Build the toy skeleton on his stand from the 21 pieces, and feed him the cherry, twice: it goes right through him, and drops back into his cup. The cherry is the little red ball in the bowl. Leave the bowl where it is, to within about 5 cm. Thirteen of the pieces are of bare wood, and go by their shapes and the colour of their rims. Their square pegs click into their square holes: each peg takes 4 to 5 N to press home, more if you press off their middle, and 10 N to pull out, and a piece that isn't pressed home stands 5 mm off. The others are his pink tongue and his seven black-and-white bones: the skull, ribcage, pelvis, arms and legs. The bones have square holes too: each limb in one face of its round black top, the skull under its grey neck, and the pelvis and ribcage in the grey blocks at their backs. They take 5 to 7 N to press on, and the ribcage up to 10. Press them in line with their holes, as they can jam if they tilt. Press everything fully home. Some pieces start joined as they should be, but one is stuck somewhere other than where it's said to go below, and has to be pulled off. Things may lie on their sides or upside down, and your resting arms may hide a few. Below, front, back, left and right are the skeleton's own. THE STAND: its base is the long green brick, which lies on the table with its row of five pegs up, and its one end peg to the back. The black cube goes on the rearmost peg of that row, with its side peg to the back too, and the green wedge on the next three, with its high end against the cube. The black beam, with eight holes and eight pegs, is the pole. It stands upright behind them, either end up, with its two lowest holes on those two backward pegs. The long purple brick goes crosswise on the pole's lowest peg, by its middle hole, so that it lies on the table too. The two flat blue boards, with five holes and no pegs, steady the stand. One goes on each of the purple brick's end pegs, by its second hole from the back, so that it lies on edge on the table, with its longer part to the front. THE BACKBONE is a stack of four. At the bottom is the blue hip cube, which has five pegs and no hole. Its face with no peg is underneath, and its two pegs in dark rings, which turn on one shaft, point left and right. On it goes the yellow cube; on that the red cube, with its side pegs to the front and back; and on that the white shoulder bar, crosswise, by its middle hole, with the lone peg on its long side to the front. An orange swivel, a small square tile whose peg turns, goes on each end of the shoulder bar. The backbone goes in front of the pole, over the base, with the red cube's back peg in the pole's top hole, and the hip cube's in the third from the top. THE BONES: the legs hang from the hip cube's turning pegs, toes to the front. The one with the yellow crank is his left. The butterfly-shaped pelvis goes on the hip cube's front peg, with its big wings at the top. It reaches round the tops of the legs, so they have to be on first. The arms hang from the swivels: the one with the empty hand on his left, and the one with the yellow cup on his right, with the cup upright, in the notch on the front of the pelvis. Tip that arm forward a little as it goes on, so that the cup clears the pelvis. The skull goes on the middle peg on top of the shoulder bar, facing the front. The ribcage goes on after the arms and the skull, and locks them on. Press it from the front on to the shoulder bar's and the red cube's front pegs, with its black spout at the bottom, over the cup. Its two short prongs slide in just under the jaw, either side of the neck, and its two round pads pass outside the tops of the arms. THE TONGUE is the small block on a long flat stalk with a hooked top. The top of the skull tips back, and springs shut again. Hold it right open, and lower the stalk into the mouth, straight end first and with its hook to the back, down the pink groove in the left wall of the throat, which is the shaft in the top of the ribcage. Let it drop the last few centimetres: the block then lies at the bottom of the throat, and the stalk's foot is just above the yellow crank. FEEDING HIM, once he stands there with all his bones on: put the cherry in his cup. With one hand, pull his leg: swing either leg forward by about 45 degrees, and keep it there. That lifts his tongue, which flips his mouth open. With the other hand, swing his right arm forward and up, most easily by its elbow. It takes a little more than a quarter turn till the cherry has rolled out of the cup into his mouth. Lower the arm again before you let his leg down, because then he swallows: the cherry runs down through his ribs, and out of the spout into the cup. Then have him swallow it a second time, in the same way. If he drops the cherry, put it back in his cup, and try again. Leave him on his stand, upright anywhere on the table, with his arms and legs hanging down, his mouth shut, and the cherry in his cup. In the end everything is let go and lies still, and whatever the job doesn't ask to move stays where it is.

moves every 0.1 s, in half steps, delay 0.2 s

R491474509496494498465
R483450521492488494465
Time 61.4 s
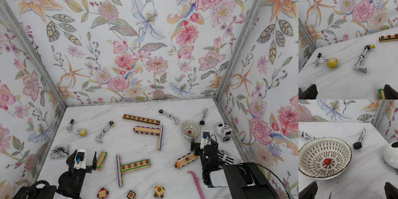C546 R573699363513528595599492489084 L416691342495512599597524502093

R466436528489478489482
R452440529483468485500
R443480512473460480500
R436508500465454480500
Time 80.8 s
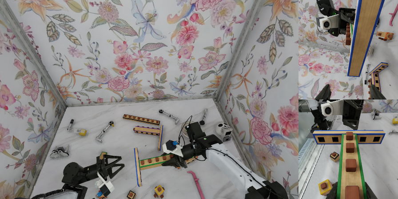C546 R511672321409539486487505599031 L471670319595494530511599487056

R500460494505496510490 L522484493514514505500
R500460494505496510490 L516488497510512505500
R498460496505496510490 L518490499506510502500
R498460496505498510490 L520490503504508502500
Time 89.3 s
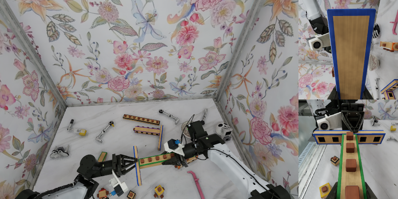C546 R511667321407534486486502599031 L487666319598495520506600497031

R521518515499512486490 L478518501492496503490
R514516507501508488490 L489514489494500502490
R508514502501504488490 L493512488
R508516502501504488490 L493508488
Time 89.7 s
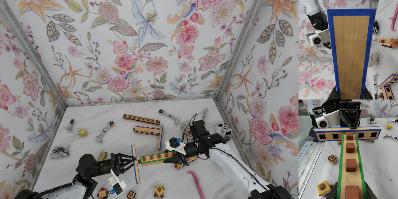C546 R513668323407535489489502599031 L484668321597496522505600496031

R508516502501504488490 L493506488
R508516502499506488490 L493506490
R508516502499506488490 L493506488
R508516500501504488490 L493506488
R508516500501504490490 L493506488
R508516500499504490490 L493506488
R508516500501504490490 L493506488
R508516500501504490490 L495504492
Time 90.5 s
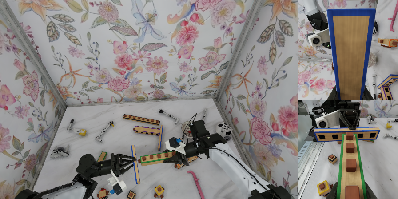C546 R513668323407536489490502599031 L484668320597497522505600495031

R508516500501504490490 L496502496
R508516500499504490490
R508516500499504490490
R508514500499504490490
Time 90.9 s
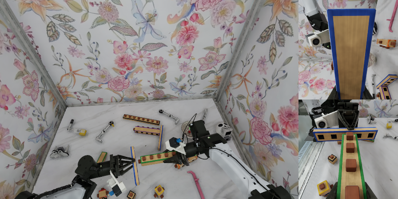C546 R513668323407536490490502599031 L484668320597497522504600495031

R506514500501504490490
R506512500500504492490
R506512500500504492490
R506510500500504492490
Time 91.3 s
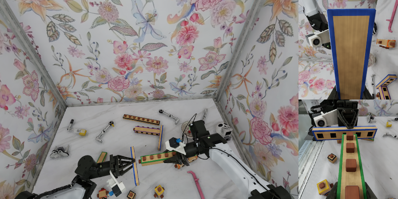C546 R513668323408537490490502599031 L484669320597497522504600494031

R506510500500504492490
R507534514500500492490 L473502512492494501490
R508556531501498490490 L446506523484488501490
R488576535503498490490 L444508533476484502490
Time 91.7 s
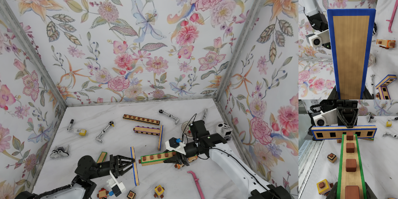C546 R513669324408537490490502600031 L483669320597497523505600494031

R466580532507496490490 L458514533470484502490
R456570525510496493490 L474516530468488502490
R443576514506496492490 L476514539468486502490
R439580514504500494490 L475506547468482500490
